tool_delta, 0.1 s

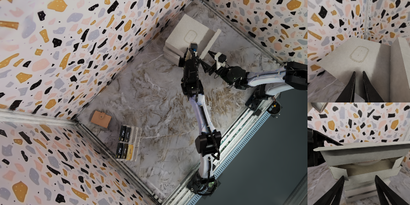R 281 975 408, -71 3 70, 70 1 71, 69. L 185 931 426, 8 32 94, 100 0 -9, 16. Camera 1164, 0 99 16, 100 0 0

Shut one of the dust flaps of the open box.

R508499507502501498501 L485498504500495500501
